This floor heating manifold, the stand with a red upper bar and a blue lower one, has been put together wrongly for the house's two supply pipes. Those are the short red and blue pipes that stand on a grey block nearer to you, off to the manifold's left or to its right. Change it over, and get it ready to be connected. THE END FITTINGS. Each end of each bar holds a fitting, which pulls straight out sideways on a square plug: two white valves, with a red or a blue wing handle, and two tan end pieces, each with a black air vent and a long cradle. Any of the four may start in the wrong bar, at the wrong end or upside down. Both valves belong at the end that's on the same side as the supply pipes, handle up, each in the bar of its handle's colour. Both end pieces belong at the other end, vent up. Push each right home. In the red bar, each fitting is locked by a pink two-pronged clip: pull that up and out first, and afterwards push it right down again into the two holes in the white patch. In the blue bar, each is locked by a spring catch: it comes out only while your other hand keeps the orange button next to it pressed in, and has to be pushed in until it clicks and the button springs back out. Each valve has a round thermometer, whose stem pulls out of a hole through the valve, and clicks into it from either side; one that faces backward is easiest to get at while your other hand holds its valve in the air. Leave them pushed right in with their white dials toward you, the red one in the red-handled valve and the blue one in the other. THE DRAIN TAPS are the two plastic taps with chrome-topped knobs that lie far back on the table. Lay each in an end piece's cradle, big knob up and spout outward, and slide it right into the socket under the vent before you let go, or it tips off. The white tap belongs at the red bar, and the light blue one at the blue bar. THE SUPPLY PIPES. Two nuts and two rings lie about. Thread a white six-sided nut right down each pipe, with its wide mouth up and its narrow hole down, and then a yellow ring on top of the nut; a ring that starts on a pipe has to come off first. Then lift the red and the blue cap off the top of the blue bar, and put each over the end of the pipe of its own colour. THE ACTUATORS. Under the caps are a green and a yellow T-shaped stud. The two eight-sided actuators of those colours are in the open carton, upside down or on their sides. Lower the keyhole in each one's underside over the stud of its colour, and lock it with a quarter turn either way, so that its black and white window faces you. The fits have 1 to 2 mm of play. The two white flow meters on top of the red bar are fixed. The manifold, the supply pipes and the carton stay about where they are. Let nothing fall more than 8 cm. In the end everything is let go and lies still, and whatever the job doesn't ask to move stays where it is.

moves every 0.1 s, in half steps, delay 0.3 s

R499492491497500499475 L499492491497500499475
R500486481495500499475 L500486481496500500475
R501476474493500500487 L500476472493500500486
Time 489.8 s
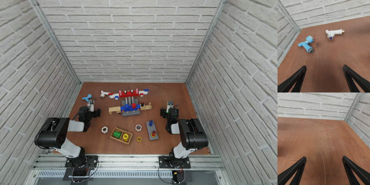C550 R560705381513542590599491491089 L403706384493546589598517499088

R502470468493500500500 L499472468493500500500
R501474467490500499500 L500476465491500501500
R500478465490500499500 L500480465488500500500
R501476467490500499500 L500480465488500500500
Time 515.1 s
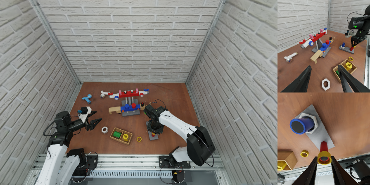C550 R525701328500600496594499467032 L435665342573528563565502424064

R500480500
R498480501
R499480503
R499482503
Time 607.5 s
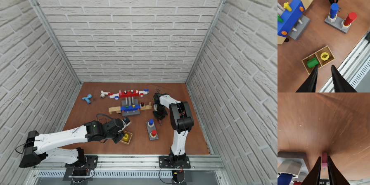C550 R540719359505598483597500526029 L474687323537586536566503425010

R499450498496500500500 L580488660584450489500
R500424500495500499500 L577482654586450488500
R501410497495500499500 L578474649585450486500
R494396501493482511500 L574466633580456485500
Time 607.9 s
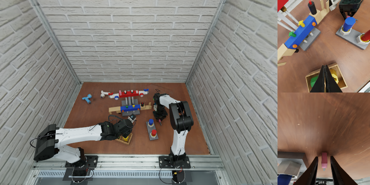C550 R540717358505598481597500526029 L484695342525572565577526441000

R486384508492466526500 L564466618573458486500
R469386519497444546500 L546486584548472494500
R458402519500426558500 L533508559527484502500
R451428511502420562500 L516500537513490502500
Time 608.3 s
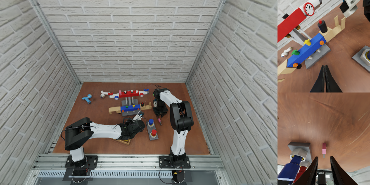C550 R539704362503598480595503531029 L495700360511544589584543468000

R445446510505418562500 L507490524507494500500
R448454510509424562500 L502484515506494499500
R450454514515430563500 L499484514506496499500
R453454515519436563500 L499486514505496497500
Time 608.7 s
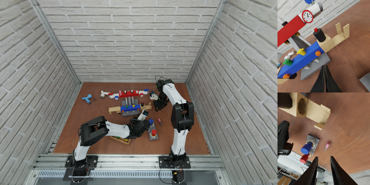C550 R533690367484597482576524561029 L500703366505536593585547477000

R453454515521440562500 L500488512503496498500
R453460515525444560500 L499490510
R451464516528448558500 L500494507
R451474520531452556500
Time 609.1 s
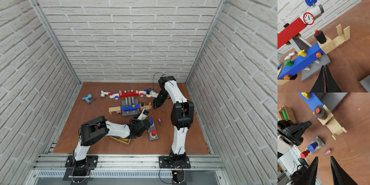C550 R528684370464592481545534582029 L500702367505535594586547478000

R451480527538456554500 L498504501
R449494543549458557500 L500504500
R446506554557460559500 L500504500
R440532562561460562500 L500504500
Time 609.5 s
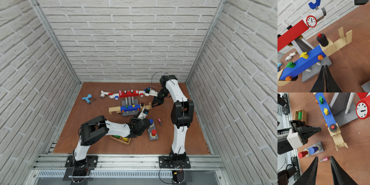C550 R523682372448583481516531594029 L500701368504534594586546480000

R433546571564462564500 L499504498
R448554553542474547500
R465554528520484530500
R478526513509492518500
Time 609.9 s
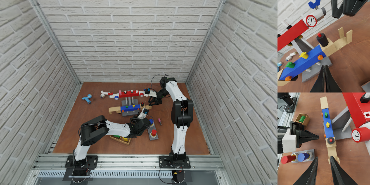C550 R516687379431572488493509599029 L500701368504534594586546480000

R484504508507496515500
R487494506506498513500
R489494502503498512500
R490494499502498511500
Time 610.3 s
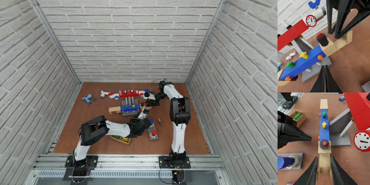C550 R513694382426567489486501599029 L500701368504534594586547480000

R490494499501498509500
R492496498500500507500
R495498499
hold
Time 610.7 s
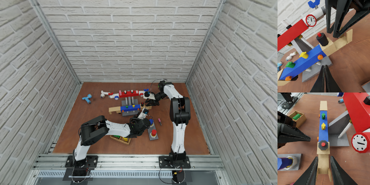C550 R512694382425565490486499599029 L500701368504534594586547480000

hold
hold
hold
hold
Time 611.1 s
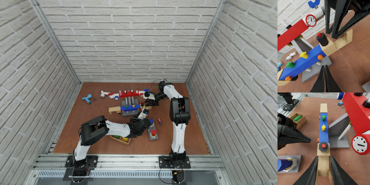C550 R512694382423563490486499599029 L500701368504534594586547480000

R503500501500500500530 L500502512
R503500501500500500530 L498502524
R488510500500500500516 L500502531501502502500
R474520499 L504496533
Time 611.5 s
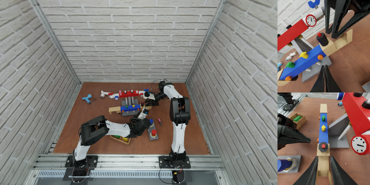C550 R512694382423563490486499599043 L500701368504534594586547480000

R466530502 L511492522501504495500
R460530503503502501500 L515488510502504492500
R461528505 L515490505502504492500
R467526504 L514492503500502493500
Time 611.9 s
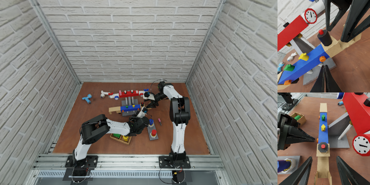C550 R510696382423563489486499599058 L497703372501534594584550481000

R479512501500502500500 L511492503500502493500
R489504497497500499500 L511492503501502495500
R496498498 L510494505
L509494511500504496500
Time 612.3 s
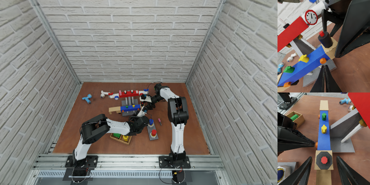C550 R505701381423563489486499599058 L498702372501534594585550481000

L509494515500502496500
L507492519500502493500
L509492515500502493500
L510494508500504493500
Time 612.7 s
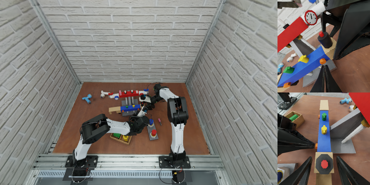C550 R504701381423563489485499599058 L497702373501534594584550481000

L510494508500504493500
R497498502 L510494508500502493500
R498498504 L510492508500502493500
L510492508500502493500
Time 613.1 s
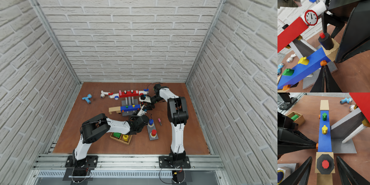C550 R504701380423563488486501599058 L498702374501534594584550481000

L507492508501502495500
L507492508
L504492507
L503494505
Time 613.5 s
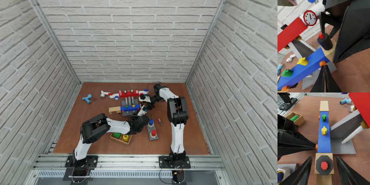C550 R504700381423563489485500599058 L498702374502535594585549479000

L500494504
L499494503
L498496501
L498496501
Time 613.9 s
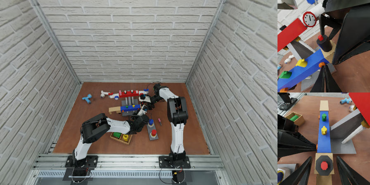C550 R504700381423563488486501599058 L499702374504535594585548479000

hold
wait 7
R500500500500500500460 L498498501
R500500500500500500460 L498498504
R500500500500500500460 L498498504
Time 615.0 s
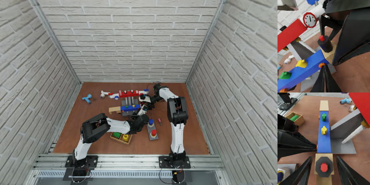C550 R504700381423563488486501599058 L499702374504534594585548479000

R501500502503500501464 L498498504
R501500502503500501464
R500500500503500501464
R500500500502500496490
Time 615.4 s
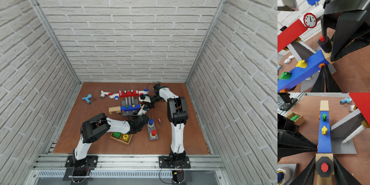C550 R504700380423563488486501599037 L499702375504534594585548479000

R502502499504500491490
R502502499502500492490
R502502499502500492490
R507500500503500493490
R513498499503500493490
R517500501503500493490
R521498504503500493490
R518500503503500493490
R517500501503500493490
R517500501503500493490
R515500502503500493490
R515500502503500493490
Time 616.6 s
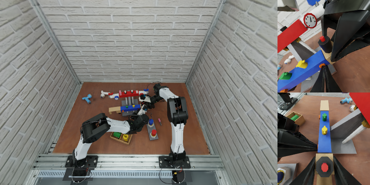C550 R504700381423563488485501599037 L499702375504534594585548479000

R515500502503500493490
R514500501501500495490
R512500500
R507500500
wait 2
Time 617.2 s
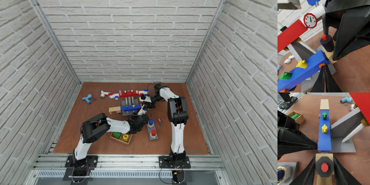C550 R506700381424564488485500599037 L499702375504534594585548479000

hold
hold
R516500500
R532500499
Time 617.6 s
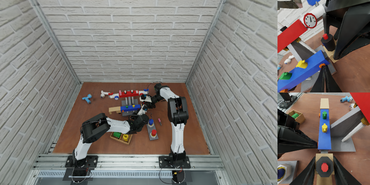C550 R506700381425565488485500599037 L499702375504534594585548479000

R543500502
R545500505
R525498503
R501494502500496507490
R486498497498496508490
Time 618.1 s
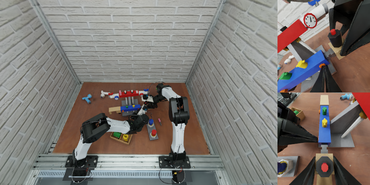C550 R513701382427568490486500599037 L499702375504534594585548479000

R484498496496498509490
R482498497495498510490
R482498497496500512490
R483496499496500512490
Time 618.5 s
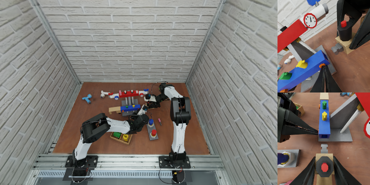C550 R516701382428569491486498599037 L499702375504534594585548479000

R486494499497500511490
R486494499498500508490
R490494499499500505490
R493496500
